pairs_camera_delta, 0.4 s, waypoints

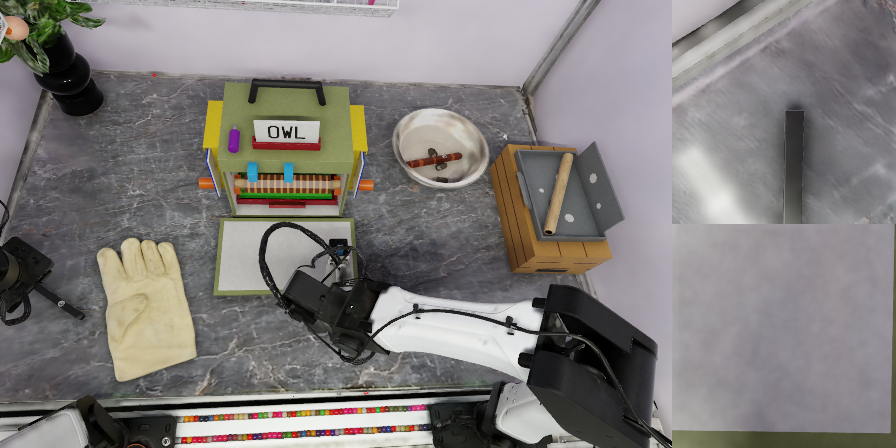R -4 143 733, -10 3 99, 99 0 10, 18. L -499 94 639, -43 23 87, 50 -75 44, 33. Camera 734, 9 -44 -89

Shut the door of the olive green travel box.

R: position x=+0 y=+0 z=+0 rotation rx=-0.1 ry=+0.1 rz=-0.1 grip=-12 | L: position x=+0 y=-1 z=+0 rotation rx=-0.1 ry=+0.1 rz=+0.1 grip=-1
